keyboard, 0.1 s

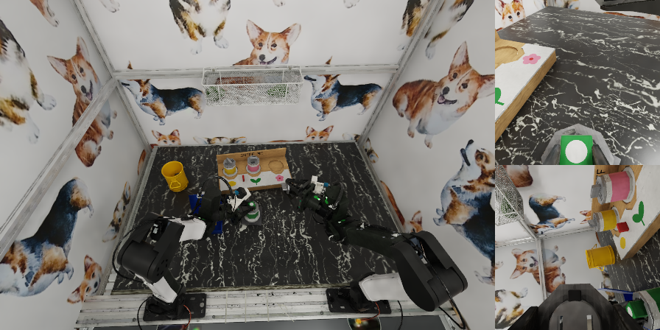R 143 693 471, -71 13 69, 1 98 -17, 54. L 0 781 440, 84 35 41, 44 0 -90, 23. Camera 878, -1 77 64, 100 1 0

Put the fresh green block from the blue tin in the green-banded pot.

R> x12 L> x8
